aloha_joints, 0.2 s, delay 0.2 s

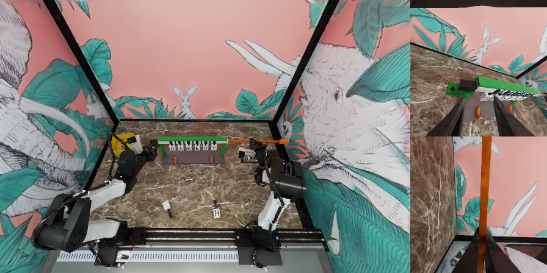R joints -13 108 34 73 -31 -90, 455 -325 159, 95 30 -1, 1 0 100, 8. L joints -15 76 27 37 4 -30, 387 210 193, 94 -27 -21, -14 -85 50, 49. Camera -118 -55 897, 63 -1 -78, 0 -100 1
[-0.269, 1.322, 0.466, 0.648, 0.074, -0.517, 0.54, -0.224, 1.881, 0.599, 1.282, -0.539, -1.568, 0.09]

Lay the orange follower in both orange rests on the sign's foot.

[-0.126, 1.237, 0.545, 0.109, 0.025, -0.426, 0.49, -0.356, 1.918, 0.658, 1.259, -0.680, -1.569, 0.00]
